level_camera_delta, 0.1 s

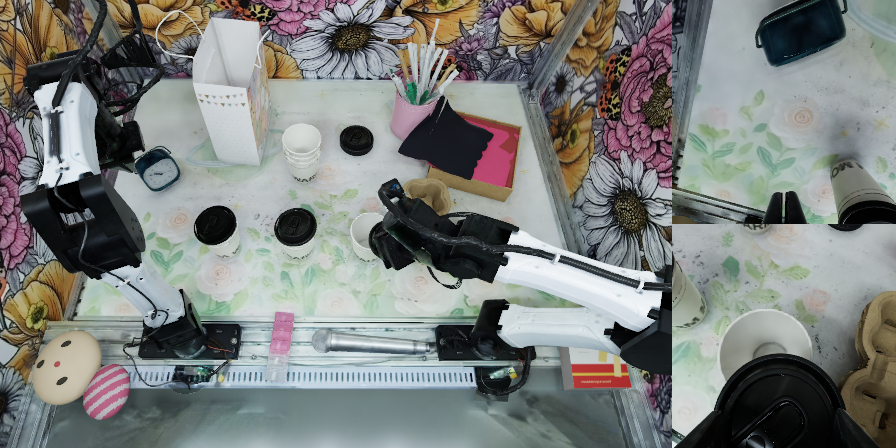R 126 721 356, -28 79 55, 88 -3 48, 67. L -396 689 487, -3 100 8, 93 0 36, 5. Camera 889, 2 89 46, 100 -2 0

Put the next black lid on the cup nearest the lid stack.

R477497520500498503499 L500500500500500500501
